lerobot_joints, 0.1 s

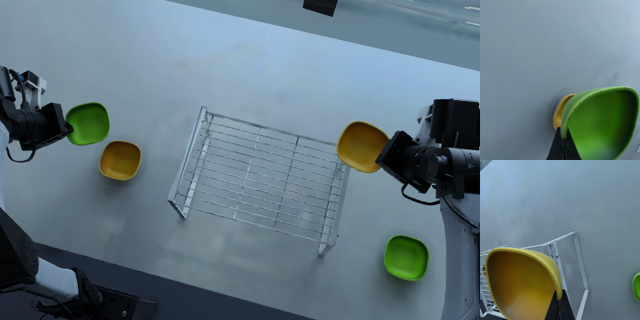R joints 9 102 108 -74 -16 29, 391 -207 243, 31 32 -89, -24 -88 -40, 2. L joints 31 96 77 -59 24 -3, 331 432 140, 37 -24 -90, 44 -81 39, 2. Camera 59 -15 1057, 31 8 -95, 25 -97 0
{"right_j1.pos": 8.5, "right_j2.pos": 102.1, "right_j3.pos": 107.6, "right_j4.pos": -73.8, "right_j5.pos": -15.7, "right_j6.pos": 28.7, "right_grip.pos": 2, "left_j1.pos": 31.3, "left_j2.pos": 95.9, "left_j3.pos": 77.3, "left_j4.pos": -59.5, "left_j5.pos": 23.6, "left_j6.pos": -2.5, "left_grip.pos": 2}

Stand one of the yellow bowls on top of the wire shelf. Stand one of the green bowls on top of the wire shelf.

{"right_j1.pos": 12.1, "right_j2.pos": 104.3, "right_j3.pos": 110.1, "right_j4.pos": -75.3, "right_j5.pos": -15.5, "right_j6.pos": 28.4, "right_grip.pos": 0, "left_j1.pos": 25.2, "left_j2.pos": 93.8, "left_j3.pos": 79.8, "left_j4.pos": -63.5, "left_j5.pos": 22.1, "left_j6.pos": -5.7, "left_grip.pos": 0}
